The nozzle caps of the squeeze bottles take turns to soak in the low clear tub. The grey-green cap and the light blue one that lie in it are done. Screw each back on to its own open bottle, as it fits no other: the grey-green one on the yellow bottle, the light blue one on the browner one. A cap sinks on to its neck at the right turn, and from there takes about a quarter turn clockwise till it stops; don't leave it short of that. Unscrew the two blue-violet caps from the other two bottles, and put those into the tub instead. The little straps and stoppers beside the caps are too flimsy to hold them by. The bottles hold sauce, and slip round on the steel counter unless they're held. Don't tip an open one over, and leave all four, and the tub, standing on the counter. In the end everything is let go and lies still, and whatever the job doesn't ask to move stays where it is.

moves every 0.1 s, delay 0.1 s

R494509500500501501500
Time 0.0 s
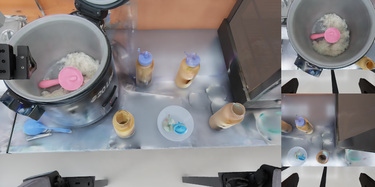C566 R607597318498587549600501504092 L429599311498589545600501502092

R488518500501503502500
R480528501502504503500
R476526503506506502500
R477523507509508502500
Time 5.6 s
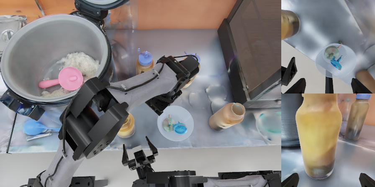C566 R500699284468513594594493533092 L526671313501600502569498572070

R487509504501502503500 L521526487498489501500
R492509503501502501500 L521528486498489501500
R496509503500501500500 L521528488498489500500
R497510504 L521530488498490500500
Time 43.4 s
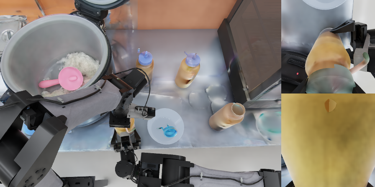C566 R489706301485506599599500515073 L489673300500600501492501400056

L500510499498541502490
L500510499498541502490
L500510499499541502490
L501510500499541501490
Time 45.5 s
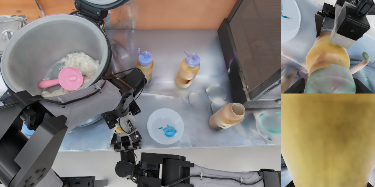C566 R489706301485506599599500515073 L489673300500600501414501449072

hold
hold
L501499499498479501500
L500500498498456501500
L498502497497436501500
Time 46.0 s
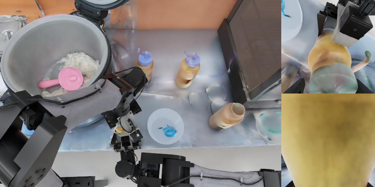C566 R489706301485506599599500515073 L489672301501600501418501443072

L498503496497426500500
L498503496497420500500
L498503497498417500500
L498503497498439501500
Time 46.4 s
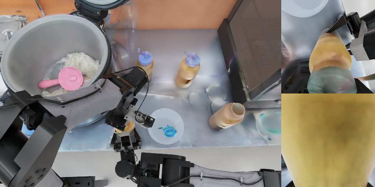C566 R489706301485506599599500515073 L489672301501600501470501405072

L498503497498461501500
L498503497498478501500
L499503498498487501500
L499503498498492501500
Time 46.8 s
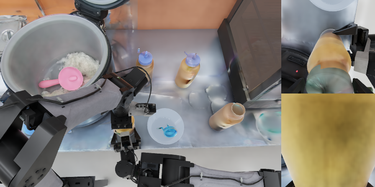C566 R489706301485506599599500515073 L489672301500600501507501400072

L499503498499494501500
L499502499499496501500
hold
hold
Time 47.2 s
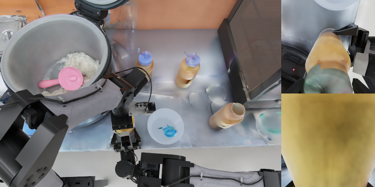C566 R489706301485506599599500515073 L489673300499600500514500401072

hold
L501499500500501500460
L501499501500501500460
L501499500500501500460
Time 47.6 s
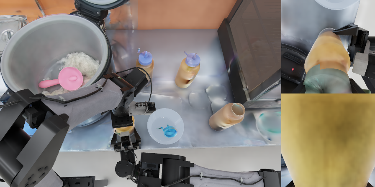C566 R489706301485506599599500515073 L489673300499600499514499401056

L501499500500501500460
L501499500501501499460
L501499501
L501500500
L501500500
L500500500
L500503500
L500506500
L501509500
L500511500
L500513500
L500513500500505500490
L499513499500509500490
L499513499500519500490
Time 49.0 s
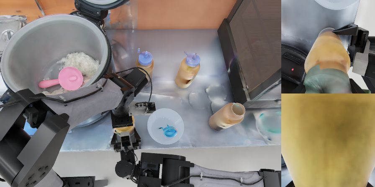C566 R489706301485506599599500515073 L489673300499600499513499401056

L499513499500528500490
L499513499500534500490
L499513499500538500490
L499512499500540500490
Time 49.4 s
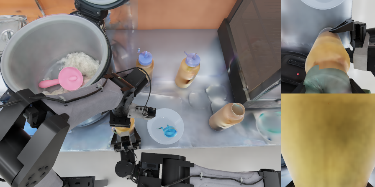C566 R489706301485506599599500515073 L489673300499600499492499400056

L499512498500542500490
L500513498500543501490
L500500500500500500490
R496500499500497501490 L500500500500500500490
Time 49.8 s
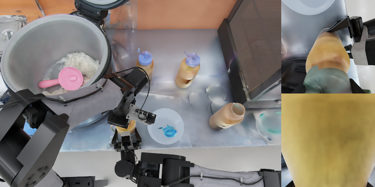C566 R490706301489506599599499511073 L490673301501600500473500404056

R495500499499496502490
R495500499499496502490
R495500499499496502519 L498501500500500501521
R495500499500496501519 L498501500500500501521
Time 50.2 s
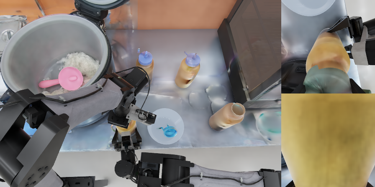C566 R490706301489505599599499511074 L490673301501600500473500404057

R495500499500496501516 L498501500500500501518
R499498500
R500498500
R501498500500501503500
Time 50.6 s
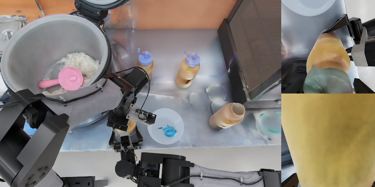C566 R489706301485507599599498515091 L490673301501600500473500404076

R503496491500502503500 L499490499
R505495483500502502500 L499479499
R506493477 L504465499501496499490
R504489472501502503500 L510453499503493497490
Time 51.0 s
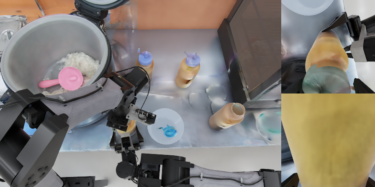C566 R490708299483507598598497517091 L490672300500600499473499404074

R503485477501504503500 L510454498503491496494
R506480479499499503500 L516462498504485493500
R509476480498493502500 L520473497503479492500
R511465480498490500492 L522481500503476490500
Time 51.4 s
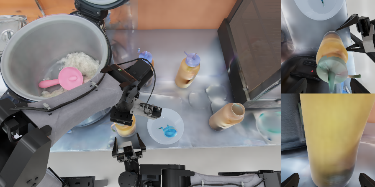C566 R492708291478509597597495522091 L494661301504600503480503402066

R508456480499488500492 L523483504504475488500
R503454483500490501495 L521483508505478487500
R501449487502493500500 L521484512506479486500
R504448489503495496500 L521486514506481485500
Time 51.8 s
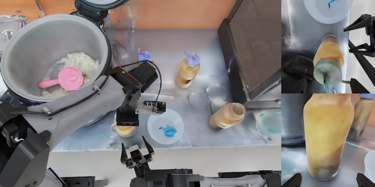C566 R498700285467513593593489535083 L497660300505600504501504400066

R510446490504496493500 L521489515505481484500
R505458493503498496500 L518490512504485486500
R507460495503499495500 L515492513504485486500
R512460497503499492500 L513493514504483485500
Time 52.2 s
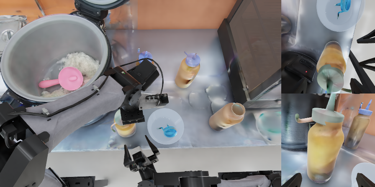C566 R501687283462514591590482540083 L500660303511599509516507402066

R518454497503499489500 L513494516504482484500
R519452499502499488500 L512492519503480484500
R519455500501498487500 L512490522504479483500
R523462502501498485500 L512490523503479483500
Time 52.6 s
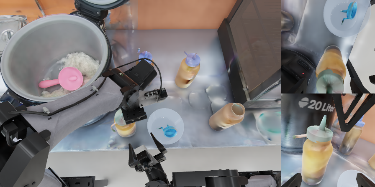C566 R506673282460516590587475543083 L501661305516598511531506405066

R529469506497497485500 L511491521503479484500
R533474509492495485500 L511490521502479484500
R534478512490495487500 L511490519502479485500
R536486516485494490500 L512488519502477485500
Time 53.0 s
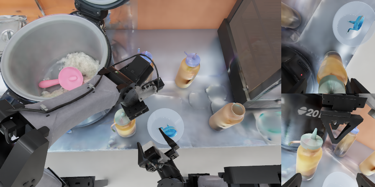C566 R513660283456523587581469550083 L502661310521597515549503413066

R539497518480493492500 L513487519501475484500
R533506513483495492500 L511488516502480486500
R530505512480495495500 L513486515502478485500
R530505512478494496500 L514484514502477485500
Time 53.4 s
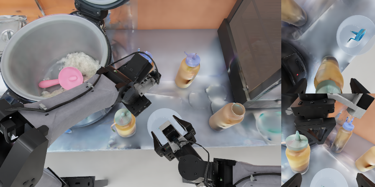C566 R523653290452537580578476558083 L503660312524595519565498424066

R528504511481495497500 L513484513502480486500
R528500511479496500500 L515481511503478486500
R527503510476494499500 L516479510503476485500
R522501508480496500500 L515479509504480486500
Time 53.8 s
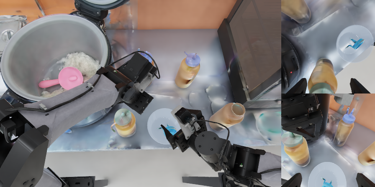C566 R532652296450551570577489563083 L504660314526594521579492439066

R515489509479495503500 L518479505503479486500
R510485509477493505500 L520480502503476485500
R514476518475495507500 L524485497501473485500
R513470519474494509500 L526490494500471484500
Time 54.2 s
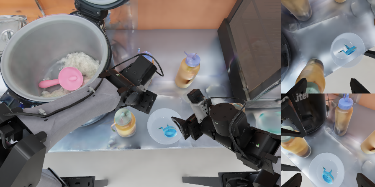C566 R540651303449564557578506562083 L508658312528593523588485456066

R507472513474491509500 L530499493498471484500
R504478509473489508500 L532506491496471484500
R501487499479490505500 L528504497498476486500
R499486498480490505500 L526512496496478488500
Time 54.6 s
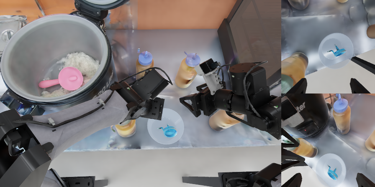C566 R544642314441570541575529560083 L515660305530592524594475478066

R499484500481490505500 L525522494493479490500
R499482505482491505500 L523526492493481492500
R501481508483491504500 L523530489491482492500
R498482504482490504500 L522531488490483492500
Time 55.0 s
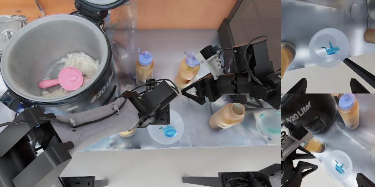C566 R544638318435572524569543558083 L521668300530593520595470497066

R498483503483490503500 L521528490491484492500
R497484502482489503500 L519531489489485492500
R496485500483489502500 L518531489489486492500
R496487499484489502500 L517529490490488492500
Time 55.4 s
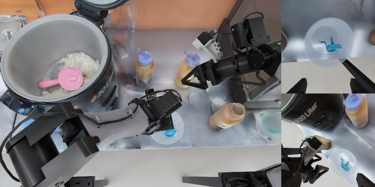C566 R542633324431572508562553557083 L524678295528595514594470514066

R498490495486491502500 L517526494493492493500
R499491493488493501500 L518521498497495493500
R500492493490494501500 L518517502499497493500
R500492494491495501500 L517513504500498493500
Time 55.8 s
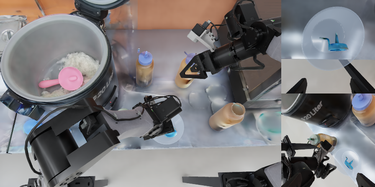C566 R540631327429571496557560557083 L525687293527596509593472523066

R501493494492496501500 L517509504501498493500
R501494494493497500500 L516506504501498493500
R502494496494498500500 L515505504501499494500
R501494498495498500500 L513506505501499495500
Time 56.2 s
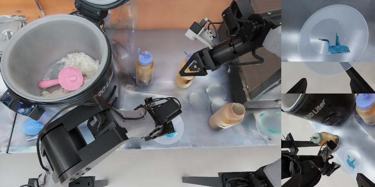C566 R539631327429570491554562557083 L526691293528596509593471525066

R501495500495498499500 L512507505501499496500
R501496500496498499500 L513506505501499495500
R502496498496499499500 L514502506502499495500
R502496495496499499500 L515498507502499494500
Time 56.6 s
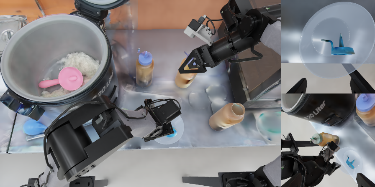C566 R539630329429570490553562557083 L525694293526596508593473525066

R503496494496499499500 L515497507502499494500
R503496495496499499500 L515497507502499494500
R503497495496499499500 L515497507502499494500
R502497495496500499500 L514497507502499494500
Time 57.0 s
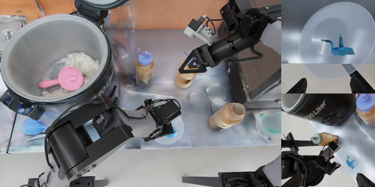C566 R539630329429570489553562557083 L526694293526596508593473525066

R502498495496500500500 L513497505502500495500
R502499496496500500500 L509498503501500496500
R502499497 L505499501
R501499499 L502500500
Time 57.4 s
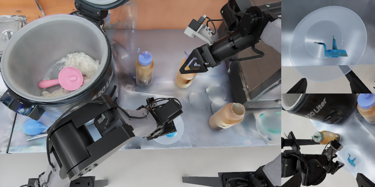C566 R539629328430570487553564556083 L529693295530595511591468525066

hold
hold
hold
hold
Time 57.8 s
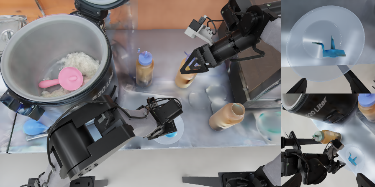C566 R539629327430570486553565555083 L529693295531594511591467525066

L504506500500499501506
L510512500500498501506
L514518501
L515519502
L513517505502498500500
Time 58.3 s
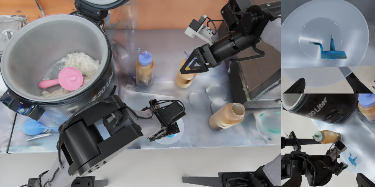C566 R539629328430570486553565555083 L532698294530595509591469526071

L512515508503497499500
L511514509503498499500
L509515510504498500500
L508516510504498500500
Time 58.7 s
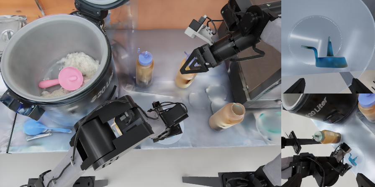C566 R539629328430570486553565555083 L536704295531595509591468527071

L508516510504498500500
L505511508504499500500
L504509508504499501500
L503509508504499501500
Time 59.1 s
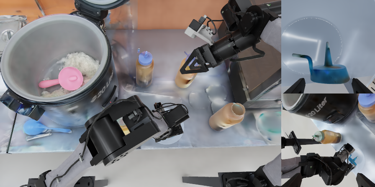C566 R539629328430570486553565555083 L538709296531594509591467527071

L503510508504499501500
L500508506504499502500
L499507506503499502500
L501506506503499502500
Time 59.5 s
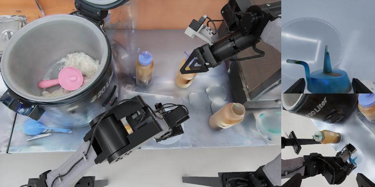C566 R539629328430570486553565555083 L539712296532594509591467527071

L501508506503499502500
L498508503502499502500
L495506500
L495504501
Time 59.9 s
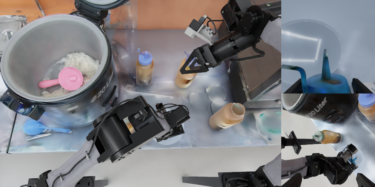C566 R539629328430570486553565555083 L540713297532594510590467527071

L494504500
L494504500501499503500
L493504500501499503500
L493504500501499503500
L493504500501499503500
L493504500501499503500
L494504500
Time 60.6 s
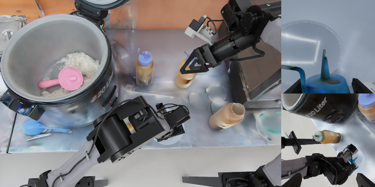C566 R539629328430570486553565555083 L541713297532594510590466527071

L494504500
L495503499
L496502499
L496502498
